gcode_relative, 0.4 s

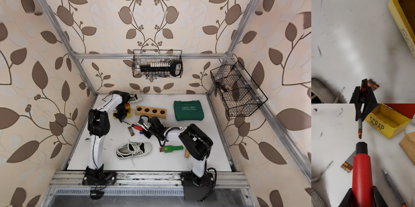R 311 56 76, 37 73 -57, 90 -44 1, 29. L 387 224 79, -20 17 -96, 87 -41 -26, 8. Camera -123 -57 912, 63 1 -77, 1 -100 -1

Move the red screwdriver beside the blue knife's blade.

T1 G91 G1 X0.5 Y-0.5 Z-1.1 A-0.1 B0.1 C0.0 S0.0
T2 G91 G1 X19.9 Y8.9 Z2.0 A-0.7 B-4.2 C6.6 S0.0
